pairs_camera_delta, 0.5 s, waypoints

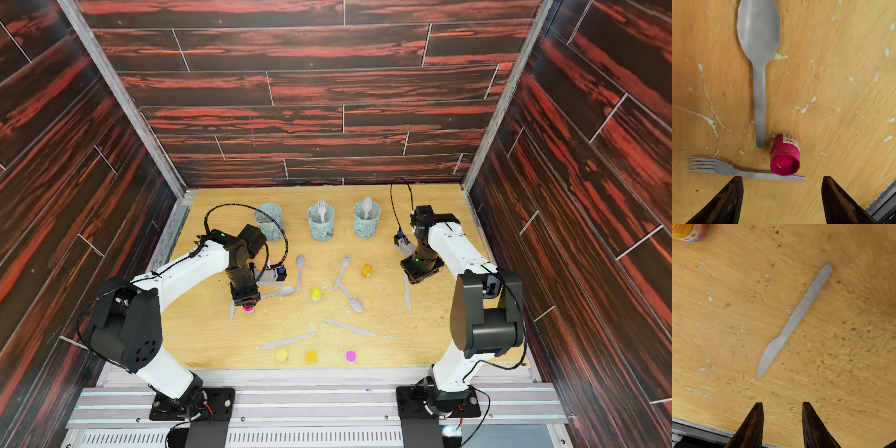R 232 158 870, 1 63 78, 88 -38 30, 28. L -246 205 865, 0 63 78, 28 74 -60, 55. Camera 881, -1 -62 -78

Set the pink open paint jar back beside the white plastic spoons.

R: position x=+0 y=+0 z=+0 grip=+1 | L: position x=-15 y=+12 z=-2 rotation rx=+0.1 ry=+0.3 rz=+0.4 grip=+1
